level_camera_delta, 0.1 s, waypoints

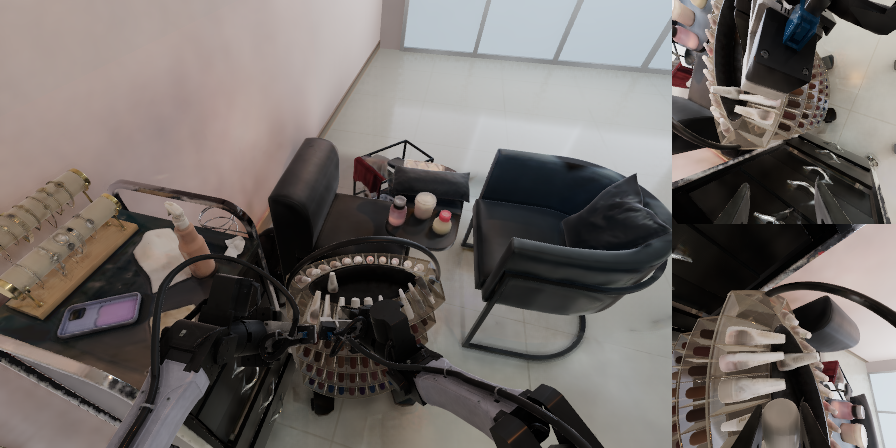R 8 709 397, -56 44 70, 20 -75 63, 22. L -115 633 312, 43 80 43, 5 45 -89, 42. Camera 1111, -1 71 70, 100 2 0

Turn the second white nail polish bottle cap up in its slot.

R460512432543447456490 L570520550422445490501
